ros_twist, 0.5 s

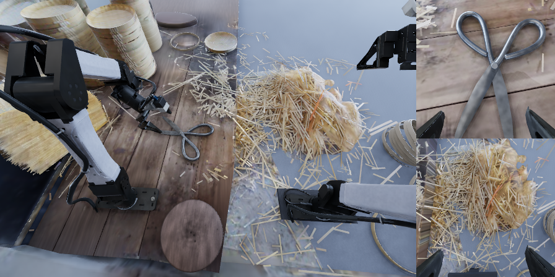R 274 -359 321, 50 -2 -86, -2 -100 1, 92. L 294 233 46, -17 -66 -74, -97 25 0, 92. Camera -68 20 573, 48 5 -88, 5 -100 -3

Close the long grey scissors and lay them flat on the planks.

right_twist: {linear: {x: 0.000, y: 0.000, z: 0.000}, angular: {x: 0.00, y: 0.00, z: 0.00}}
right_gripper: {position: 0.092}
left_twist: {linear: {x: -0.001, y: -0.002, z: -0.030}, angular: {x: 0.00, y: 0.00, z: 0.00}}
left_gripper: {position: 0.092}
